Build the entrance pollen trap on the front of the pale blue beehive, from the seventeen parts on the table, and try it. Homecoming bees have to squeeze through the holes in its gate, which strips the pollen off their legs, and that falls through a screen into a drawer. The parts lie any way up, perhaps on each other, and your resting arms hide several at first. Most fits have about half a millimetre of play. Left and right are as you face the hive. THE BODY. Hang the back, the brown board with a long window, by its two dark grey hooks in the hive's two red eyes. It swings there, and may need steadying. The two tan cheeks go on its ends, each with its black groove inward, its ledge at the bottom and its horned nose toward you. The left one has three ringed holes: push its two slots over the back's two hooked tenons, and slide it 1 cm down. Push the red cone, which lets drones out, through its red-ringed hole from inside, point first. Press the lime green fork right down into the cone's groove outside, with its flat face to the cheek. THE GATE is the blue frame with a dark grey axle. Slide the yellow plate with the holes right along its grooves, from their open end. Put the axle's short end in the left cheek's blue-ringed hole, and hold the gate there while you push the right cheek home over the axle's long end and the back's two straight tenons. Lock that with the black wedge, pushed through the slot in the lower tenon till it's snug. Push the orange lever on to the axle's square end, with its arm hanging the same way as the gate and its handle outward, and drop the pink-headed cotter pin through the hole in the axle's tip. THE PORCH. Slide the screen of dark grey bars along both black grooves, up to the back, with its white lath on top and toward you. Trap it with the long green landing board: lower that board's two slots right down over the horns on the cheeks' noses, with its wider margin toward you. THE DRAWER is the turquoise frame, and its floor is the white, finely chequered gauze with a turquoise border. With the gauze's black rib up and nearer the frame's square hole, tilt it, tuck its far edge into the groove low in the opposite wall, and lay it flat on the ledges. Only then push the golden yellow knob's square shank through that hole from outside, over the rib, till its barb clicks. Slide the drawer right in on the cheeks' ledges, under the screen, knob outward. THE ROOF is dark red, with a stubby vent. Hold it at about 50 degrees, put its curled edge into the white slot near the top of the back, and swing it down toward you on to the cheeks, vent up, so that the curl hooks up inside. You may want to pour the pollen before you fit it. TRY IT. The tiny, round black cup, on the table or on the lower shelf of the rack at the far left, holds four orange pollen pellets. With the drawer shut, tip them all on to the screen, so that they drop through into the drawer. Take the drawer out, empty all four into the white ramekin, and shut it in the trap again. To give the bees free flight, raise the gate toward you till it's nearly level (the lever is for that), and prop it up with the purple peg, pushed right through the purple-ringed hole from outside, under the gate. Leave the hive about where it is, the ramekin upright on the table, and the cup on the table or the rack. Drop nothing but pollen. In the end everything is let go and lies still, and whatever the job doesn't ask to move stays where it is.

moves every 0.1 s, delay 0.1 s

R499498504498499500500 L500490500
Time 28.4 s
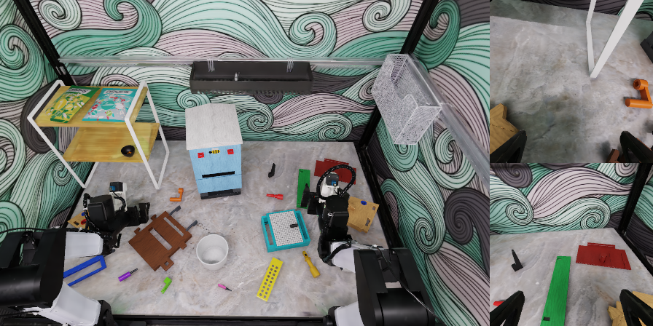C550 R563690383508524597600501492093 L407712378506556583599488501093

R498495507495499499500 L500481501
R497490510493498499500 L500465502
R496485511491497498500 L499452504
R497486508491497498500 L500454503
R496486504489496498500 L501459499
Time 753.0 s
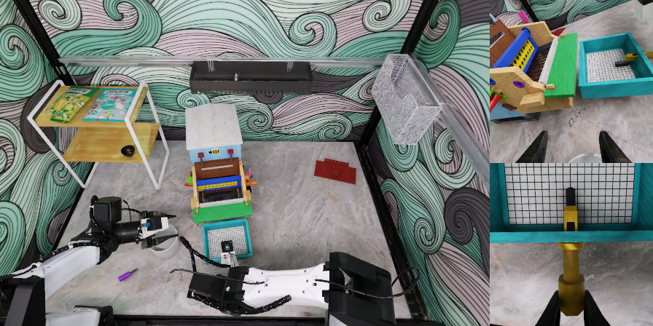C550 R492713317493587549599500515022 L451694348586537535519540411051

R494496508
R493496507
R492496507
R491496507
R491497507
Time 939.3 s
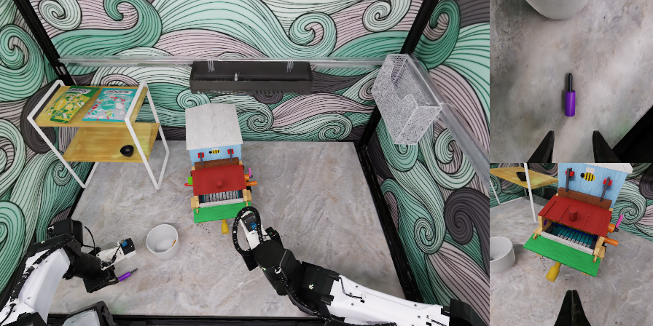C550 R502675338455534582585488552000 L407714318522597514557499418038

L503515506
L503517509
L502516511503500501500
L500511511504500501500
L499508511504499501500
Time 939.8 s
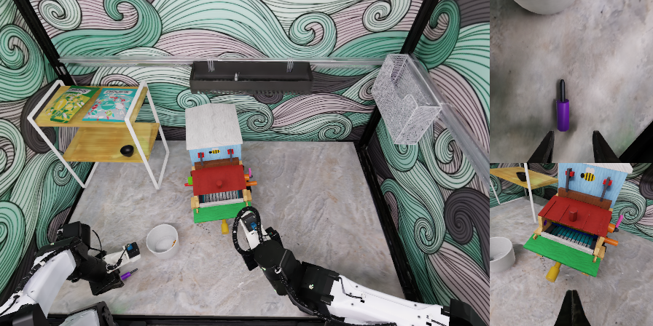C550 R502675338455534582585488552000 L409720318523597512556497417038

L499507511504499501500
L500508509503499501500
L500508508
L500507508
L500507508
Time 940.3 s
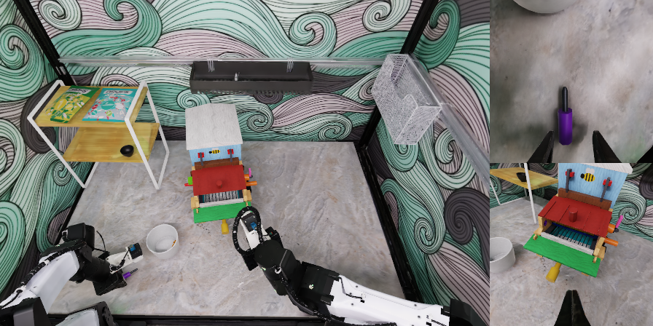C550 R502674338455534582585488552000 L410723319522597513556498417038

L499505508
L498503507
L498501507
L498500506
L499500504
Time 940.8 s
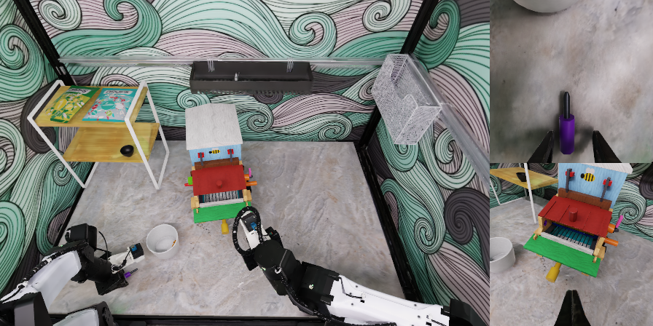C550 R502675338455534582585488552000 L410724319522597513556498417038

L499500504
L499500503
L499500502
hold
hold
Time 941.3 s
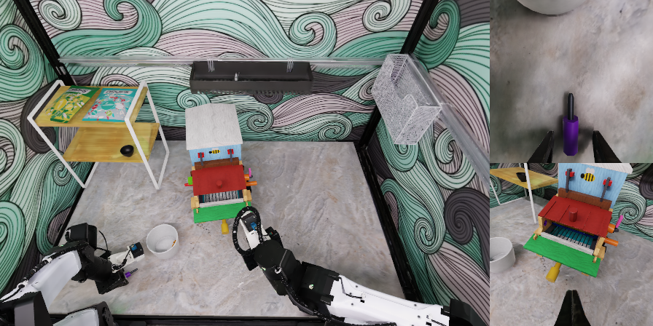C550 R502675338455534582585488552000 L410724320522597514557499418038

hold
L500500500500501500462
L500500500500501500462
L500500500500501500483
L500500500500501500488
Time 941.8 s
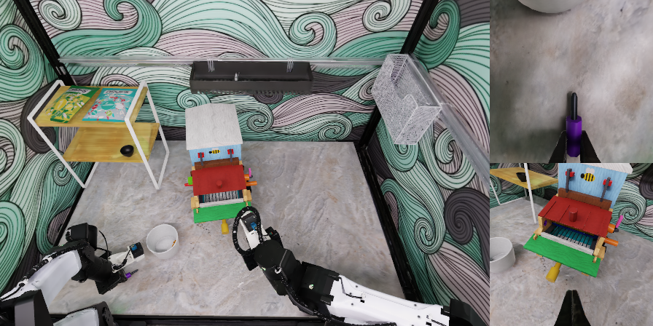C550 R502675338455534582585488552000 L410725320522597514557499418013

L500500500500500500488
L500500500500500500488
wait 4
L500495501
L500490501
L500480501
L500470502
L500470502
L501475498
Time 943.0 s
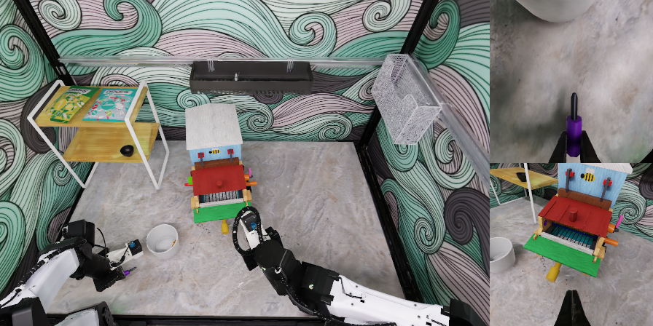C550 R502675338455534582585488552000 L409718322521596516557501418013

L502486494
L502492495
L501495497
L500495500
L500494501
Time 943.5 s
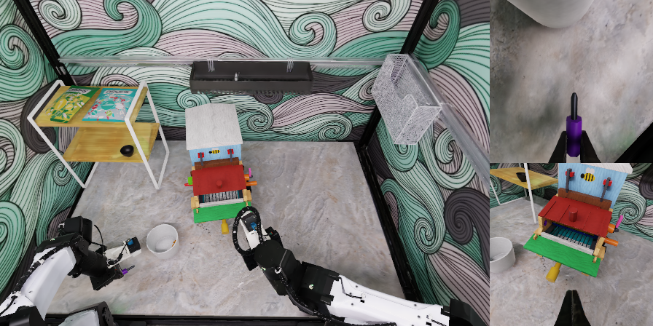C550 R502675338455534582585488552000 L410716320522597513557498418013

L500494502
L500495502
L500497501
hold
hold
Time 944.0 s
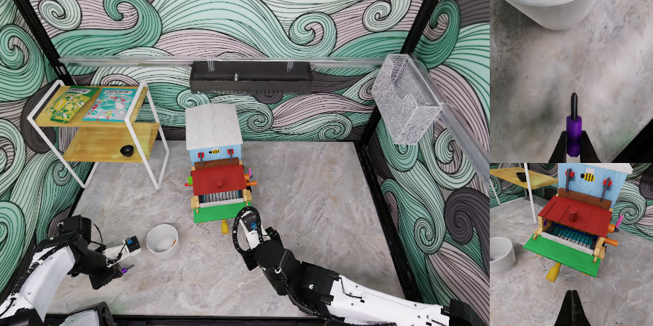C550 R502675338455534582585488552000 L410715320522597514557499418013

hold
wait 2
R498502506501497499530 L499497505501502501490
R495504512502494497530 L498495508502503503490
R492506523504488495521 L497490515504506507490
R487508529506482492500 L497487519506508510490
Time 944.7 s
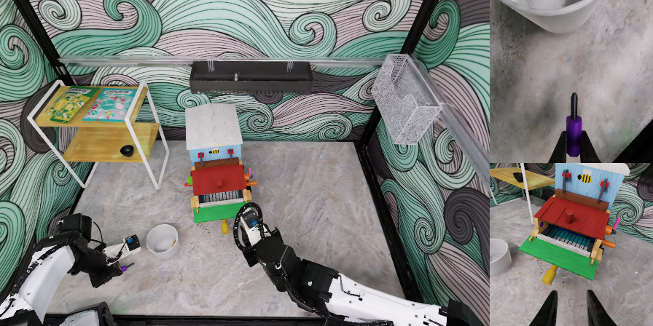C550 R502675342455533583584485552029 L410713322520597515554502416013

R488506531510477491500 L497483525508510512490
R487503527513472491500 L497479530509510514490
R490498521516471493500 L498475534511510515490
R492495517518471493500 L500472537513509515490
R490495507516476495500 L498479529511505512490
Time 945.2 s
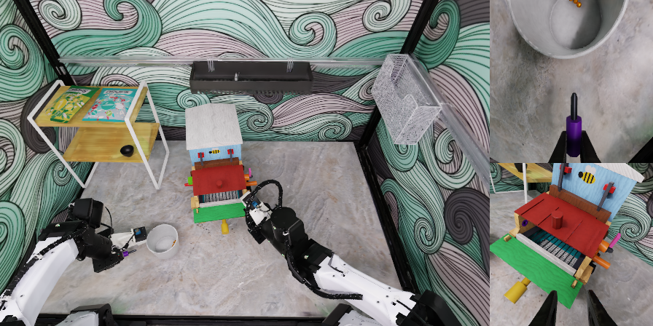C550 R505678358444531577571470563029 L412704332509597524536519409013

R493494504516477495500 L501480530512504511490
R498495503517478495500 L505478532513505510490
R501497503515481495500 L507478532513505509490
R504499502515483495500 L512481537515504507490
R502498498515483495500 L516486540516504505490
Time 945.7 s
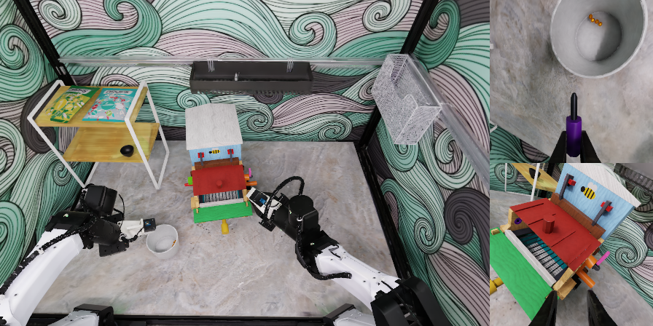C550 R508677365434522572558454567029 L415696341501594535523534409013

R505499499515483495500 L522488544517505503490
R509500499515484495500 L527486546519504501490
R509501497516484494500 L530484547521503499490
R509501494516484494500 L533483546521503498490
R509502494517484493500 L535483545521503496490
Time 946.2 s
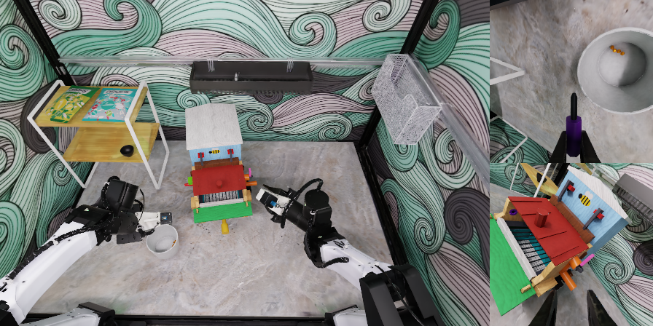C550 R514676369427514567547439564029 L427695352503588548511547413013

R510503494518484492500 L537481543521503495490
R506504493515486493500 L530481536519501495490
R500504497517485493500 L530480533518501494490
R494505503519485492500 L531480532518501493490
R492508510521485491500 L533480530517501493490
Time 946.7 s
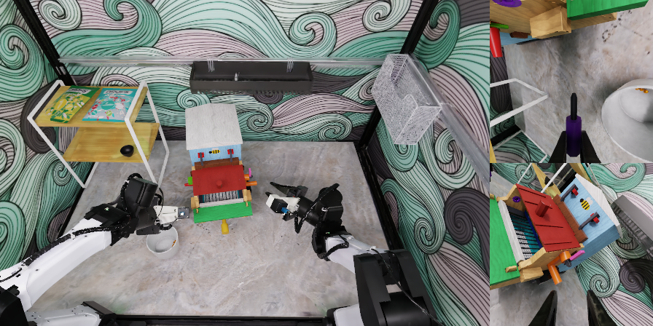C550 R519677371420508560534424555029 L439694360510580559506558419013

R492505514524486490500 L532480528517501493490
R493504513526486490500 L526480525515500493490
R494507511526487490500 L521480522514499493490
R495511508525487490500 L513482519511498494490
R495514507523488491500 L509484517510497495490
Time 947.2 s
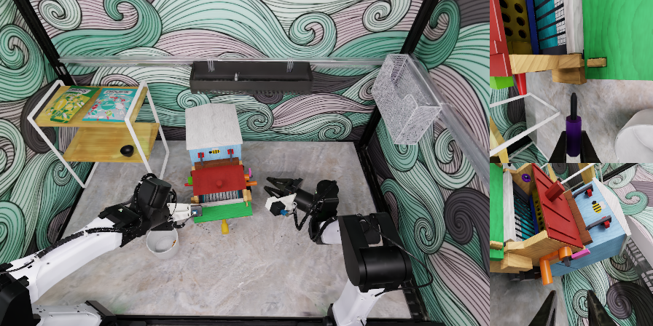C550 R517682380414503551518408535029 L448692364516574565505565424013

R496516505522489492500 L505486516508497495490
R497517503521490492500 L504487514508497496490
R498513499515491494500 L504487514507498496490
R499511498513492495500 L504487513507498496490
R499511497511493496500 L504488512506498496490
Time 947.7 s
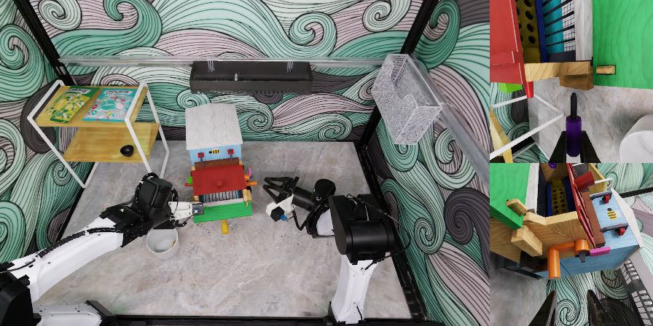C550 R516686384410499544508401513029 L449691365516572567506567426013

R499514498508494496500 L503491509505498497490
R499516497506494496500 L502494506503499498490
R499512497504495497500 L501497503
R500513497504495497500
R500515497503495497500
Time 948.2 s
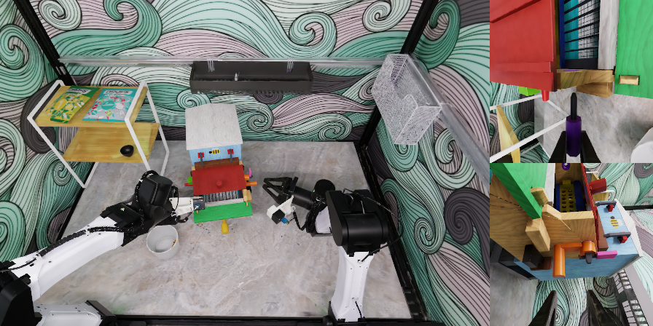C550 R516689385409497540504400501029 L450688368517569571509570429013

R500516497503495497500
R500514497501496498500
R500511496499496499500
R500509495498497499500
R500509495497497499500
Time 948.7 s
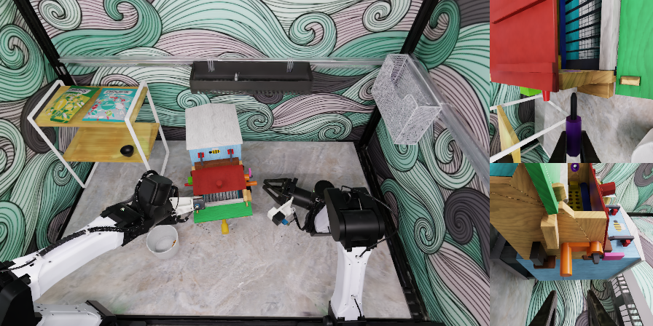C550 R516690385408496538502400496029 L450688368517569571509570429013

R500510496496497499500
R500510496496497499500
R500509496496498499500
R500508498496499500500
R500506498496499500500
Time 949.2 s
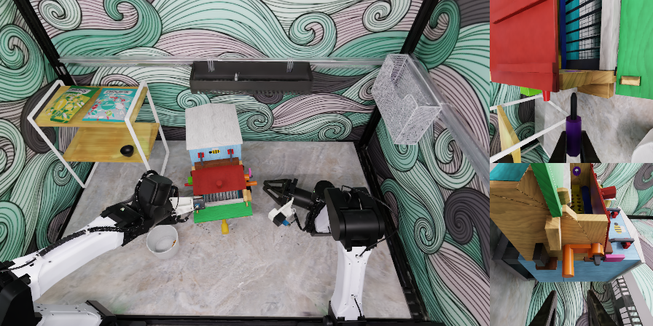C550 R516691384407497537502400496029 L450688368517569571509570429013

R500505499497500500500
R500503499
hold
hold
hold
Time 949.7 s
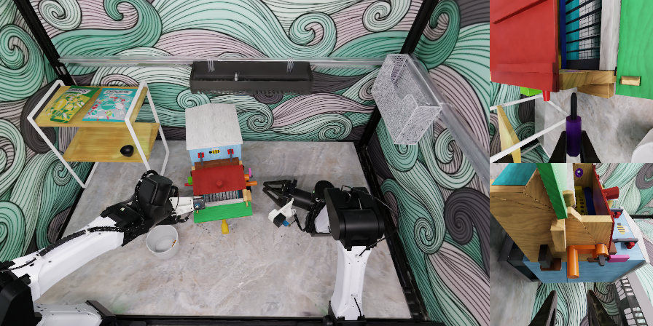C550 R516693384407498536502400499029 L450688368517569571509570429013

hold
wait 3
R496498502
R492498504499501499500
R487497506
R485495507
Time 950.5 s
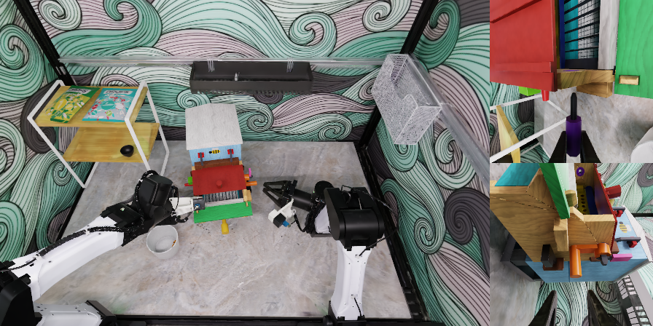C550 R516694384407500537501400502029 L450688367517569570509570429013

R484491507
R489490507503501499500
R491489507504501499500
R491489507504501499500
R489487507505500500500
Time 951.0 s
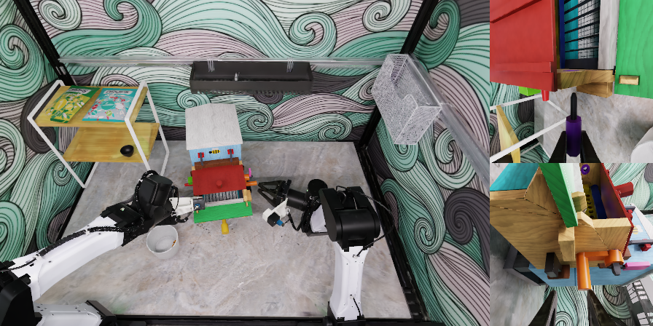C550 R512695385407502538500400505029 L450688367517569570509570429013

R491487506505500500500
R491487505505500500500
R489489504505500500500
R490489503504499500500
R490489503504499500500
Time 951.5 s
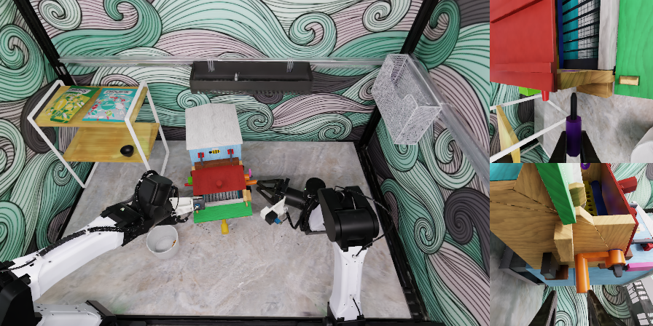C550 R511695387408501539500400504029 L450688367517569570509570429013

R490489502504499500500
R490489502505499500500
R490489501505498500500
R490489501505498500500
R491490501504498500500
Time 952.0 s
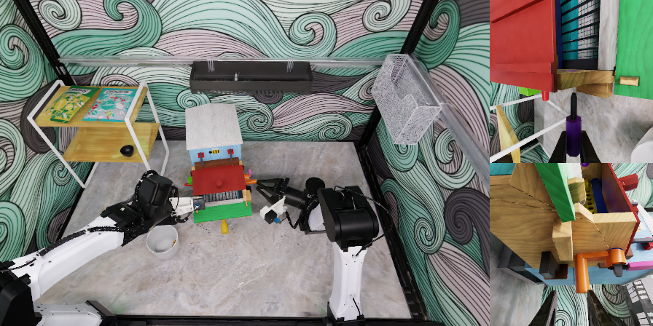C550 R511694388408501540500400504029 L450688367517569570509570429013

R492491499504498500500
R492492498503498500500
R493492498503498500500
R493492498503498500500
R493492498503498500500
R493492498503498500500
R493492498503498500500
R493492498503498500500
R493492498503498500500
R493492498502498500500
R493492498502497500500
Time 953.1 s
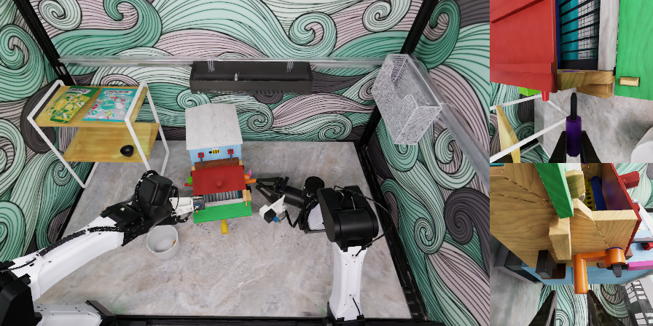C550 R511694388408501540500400502029 L450688367517569570509570429013

R493492498502497500471
R493492497502497500471
R493499497499498500487
R493503496
R493502496
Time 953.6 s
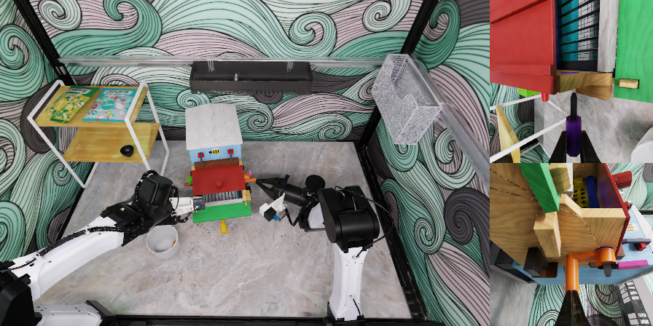C550 R510691389408500540500400499000 L450688367517569570509570429013

R493502496
R493502496
R493502496
R493502496
R493502496
R493502496
R494502496
R494502496
R493502496
R493502496
R493502496
R493502496
R494502496
R494502496
R493502496499498500530
R493502496499498500530
R494500496500498500521
R503500500
R510500504
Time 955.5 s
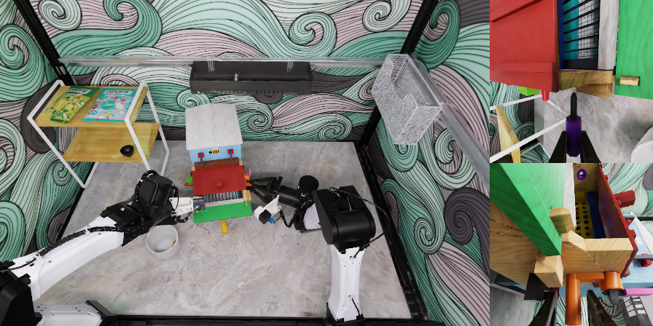C550 R505692386407500535500400501029 L450688367517569570509570429013

R510500504
R507500502
R503500500
hold
hold
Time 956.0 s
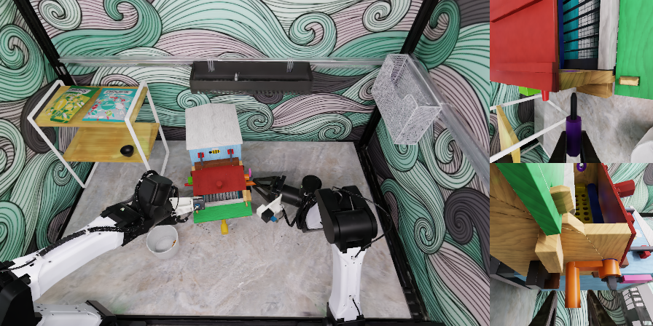C550 R508692387407500538500400501029 L450688367517569570509570429013

hold
R502500498
R505500497
R508501495
R510501494
R509500494
R508498494
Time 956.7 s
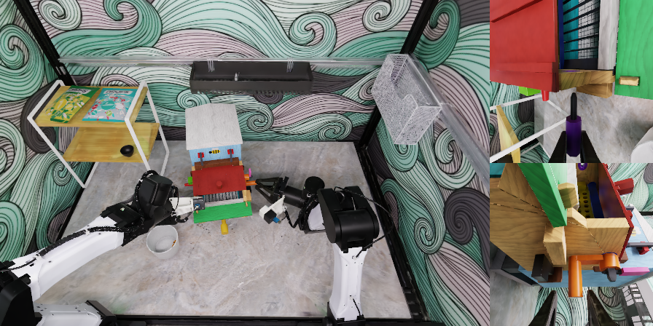C550 R511693387408501539500400501029 L450688367517569570509570429013

R505496495
R505496494
R505495494
R504495495
R502494496
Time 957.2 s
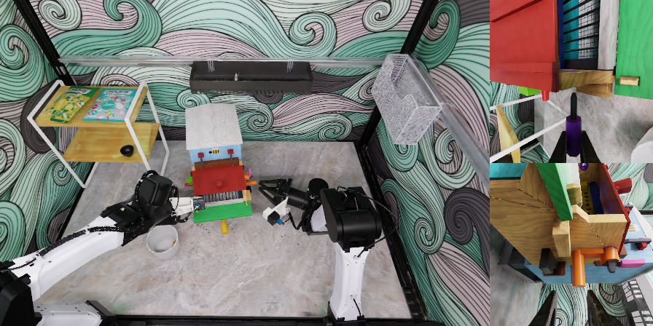C550 R513694386408501539500400502029 L450688367517569570509570429013

R500493497
R500493497
R500493497
R500493497
R500494498
R500497499
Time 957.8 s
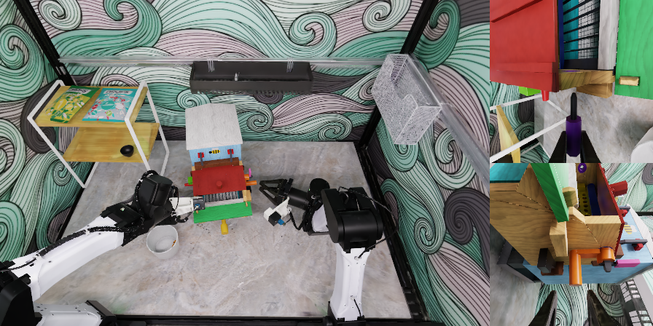C550 R513692385407500538500400500029 L450688367517569570509570429013

hold
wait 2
R497501502501499500500
R494500504502499501500
R490500507503499501500
R488501509503499502500
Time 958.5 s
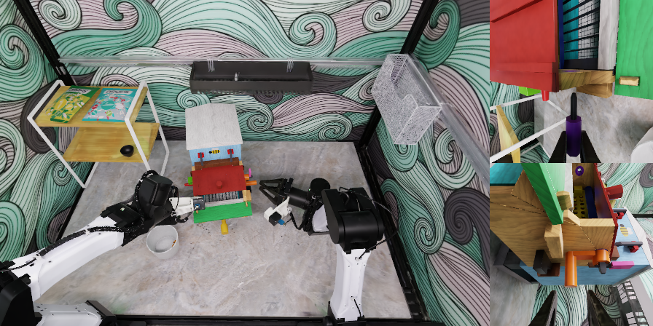C550 R513691385407499537501400498029 L450688367517569570509570429013

R488505510502499501500
R487509508
R488510508
R489509508
R487509508
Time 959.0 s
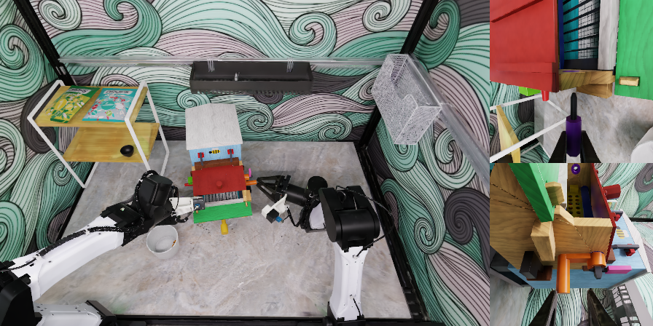C550 R511690387407497536501400494029 L450688367517569570509570429013

R485509507
R486509506
R486509505
R487509504
R487509503
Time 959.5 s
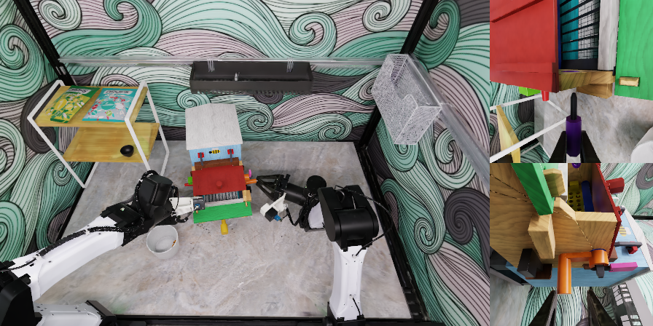C550 R511690388407496538501400494029 L450688367517569570509570429013

R487509502
R487509502
R489507501
R501507504
R507505505498503500500
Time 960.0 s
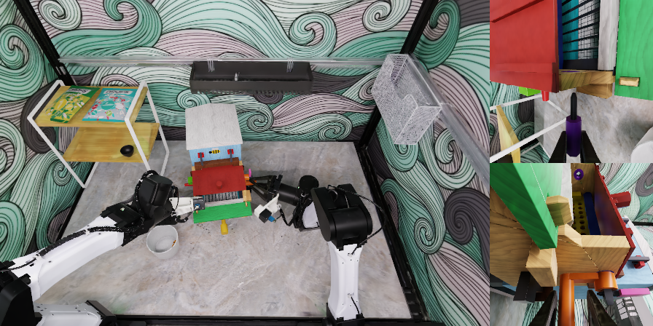C550 R504691387406497533502400495029 L450688367517569570509570429013

R508503505
R506502504
R503501502
hold
hold
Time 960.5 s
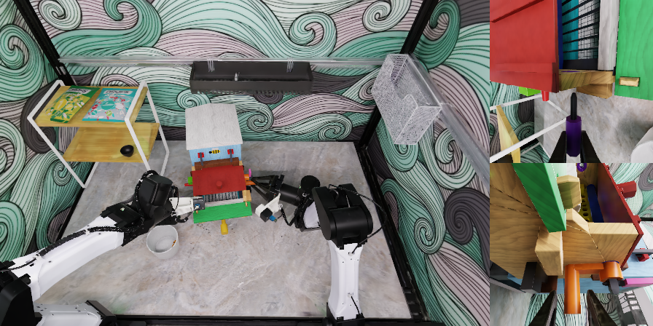C550 R506692389407497536501400496029 L450688367517569570509570429013

hold
hold
R500500499500499500471
R500500499500499500471
R500500499500500500487
R500501499500500500487
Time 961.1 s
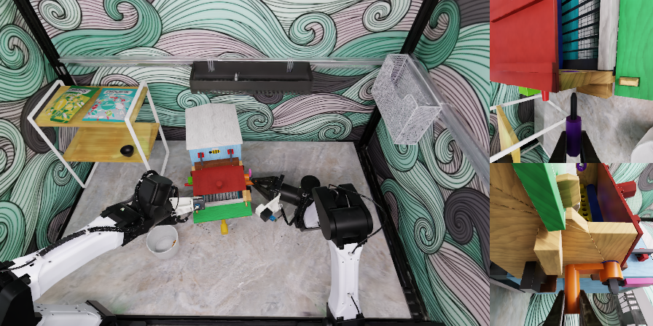C550 R506692389407497536502400496013 L450688367517569570509570429013

R500501499500500500487
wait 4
R500501498497500500490
R500501497494499499490
R500501496488499499490
R500502494483499498490
R501502492478500497490
R501502491476500497490
R501502491476500497490
R501502491476500497490
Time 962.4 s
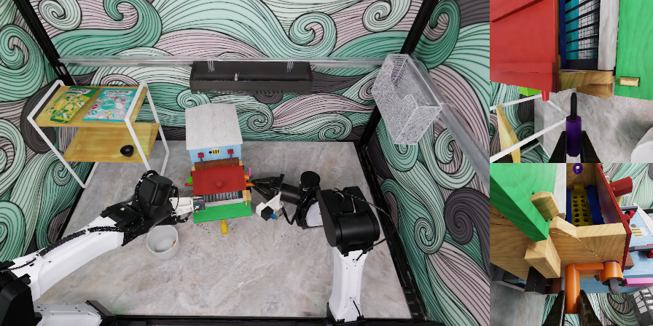C550 R507692386407508535498402517013 L450688367517569570509570429013

R501501491476500497490
R501501491475500496490
R500500491475499496490
R500500490475499496490
R500500490476500496490
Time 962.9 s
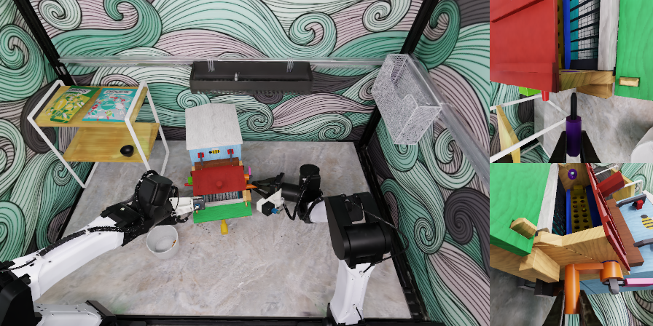C550 R507692384407518531495408540013 L450688367517569570509570429013

R500499490476500496490
R500499490476500496490
R501498490475501496490
R501498490475501496490
R501497490475501496490
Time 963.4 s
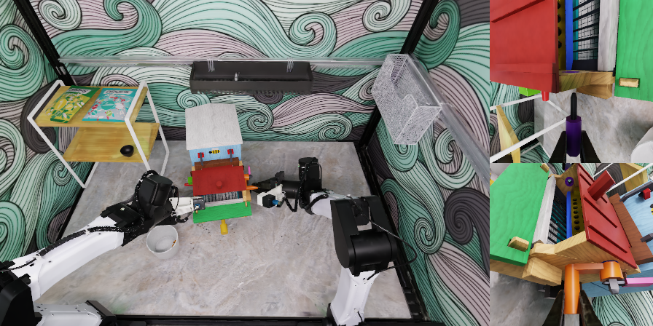C550 R507691382407529523491422563013 L450688367517569570509570429013

R501497490475501495490
R501497490475502495490
R501496490474502495490
R502496490475502495490
R502496491475502495490
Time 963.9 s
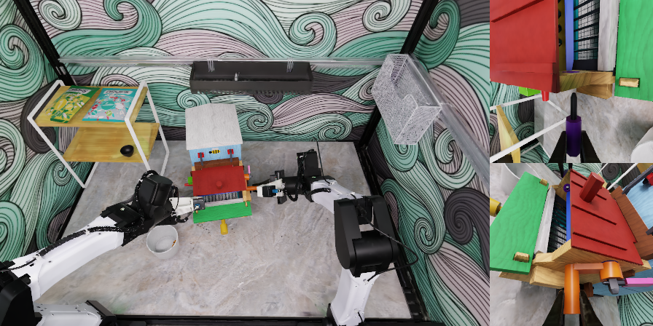C550 R508689380409539514488442581013 L450688367517569570509570429013

R501496491476501495490
R500496491476501496490
R500496491476501496490
R500496492477501496490
R500495492477500496490
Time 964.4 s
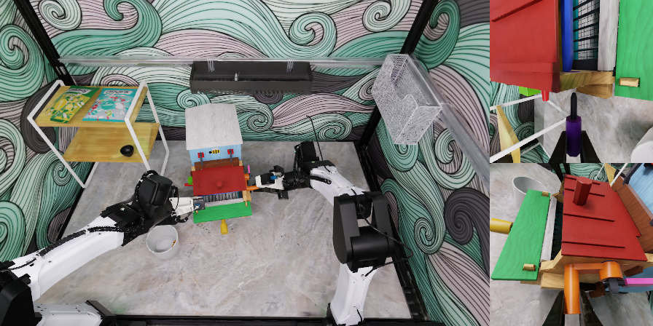C550 R508688378411545505487463592013 L450688367517569570509570429013

R500496492480500497490
R500497493483500497490
R500498493488500498490
R499499494492500498490
R499500495494500499490
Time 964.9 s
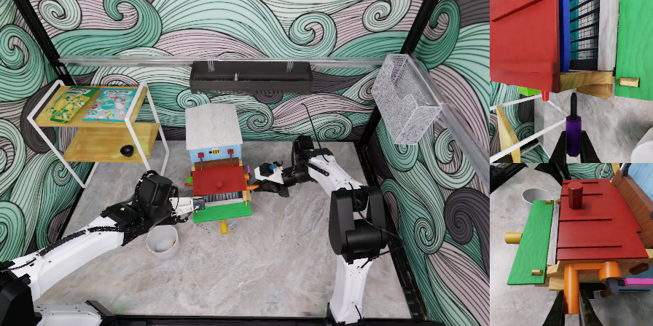C550 R508686377412547498486478597013 L450688367517569570509570429013

R499500495495500499490
R499500496496500499490
R499500496496500499490
R499500497497500500490
R500500497
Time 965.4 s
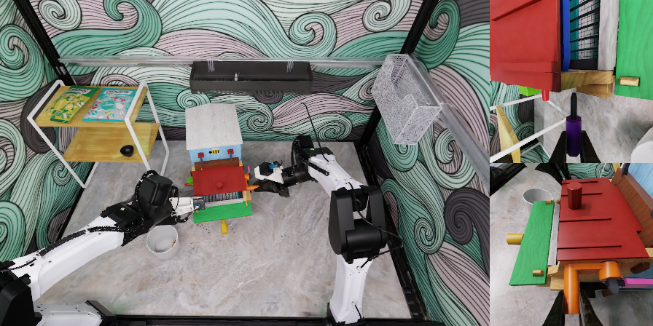C550 R508686377412548497486481597013 L450688367517569570509570429013

R500500498
R500500498
R500501498
R500501498
R500501498
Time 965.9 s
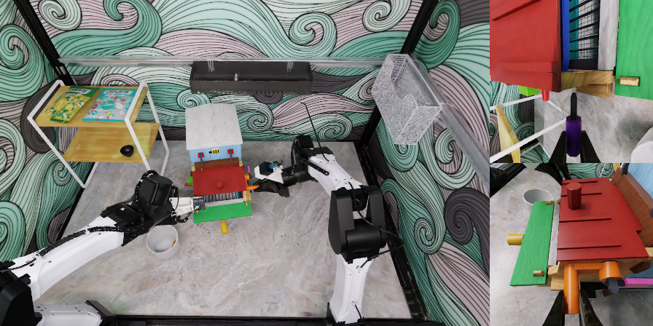C550 R508686377412548497486481597013 L450688367517569570509570429013

R500501498
R500501498
R500501498
R500501498 L501500500
R500501498 L502499500
R500501498 L503499500501500499490
R500501498 L503498500
R499501498 L503498500
R499501498 L502498501
L502498501
L501498501
L501498501
L501499501
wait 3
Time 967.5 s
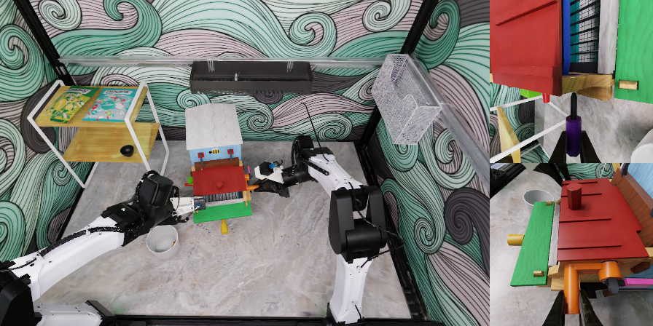C550 R508686377412547497486481597013 L450688368518568571510570430013

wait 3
L501501500
L502501500
L503501500
L503501500
L503501501
